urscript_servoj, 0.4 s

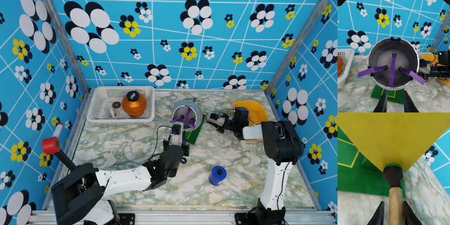R joints 4 122 62 27 -42 -56, 491 -160 42, 57 71 -41, 80 -37 48, 28. L joints -60 81 38 34 -42 -14, 297 18 215, 94 -30 -13, -29 -95 12, 25. Camera -126 86 876, 62 -2 -78, -1 -100 2
servoj([0.0677, 2.1345, 1.0783, 0.4681, -0.7283, -0.9789]) # right
rq_move(177) # right
servoj([-1.0463, 1.4119, 0.6664, 0.5859, -0.7306, -0.2365]) # left
rq_move(187) # left

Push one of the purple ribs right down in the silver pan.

rq_move(179) # right
servoj([-1.0482, 1.4351, 0.6925, 0.5757, -0.7585, -0.2379]) # left
rq_move(188) # left
